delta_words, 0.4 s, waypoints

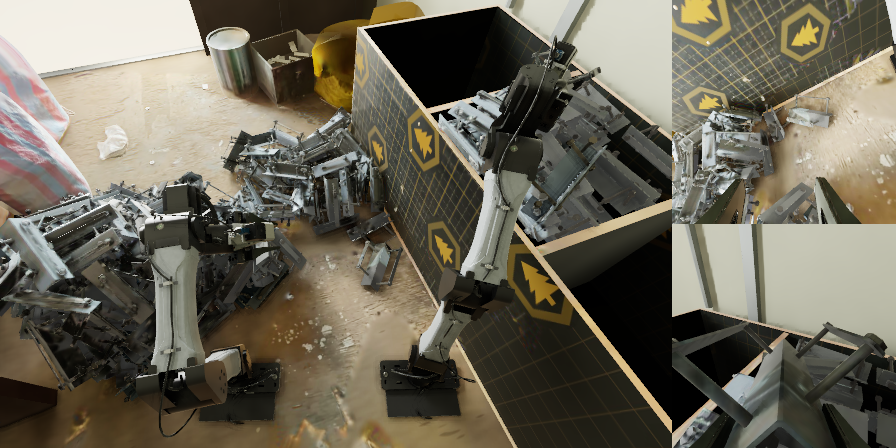R 427 413 604, 67 6 74, 74 -2 -67, 56. L -127 622 383, 84 43 32, 12 44 -89, 47. Camera 964, 1 83 56, 100 -1 0

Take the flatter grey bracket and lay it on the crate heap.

R right 7 down 12 away 11 ccw 1 tipleft 1 close 41 L right 1 down 3 near 3 tipnear 1 tipright 2 close 1
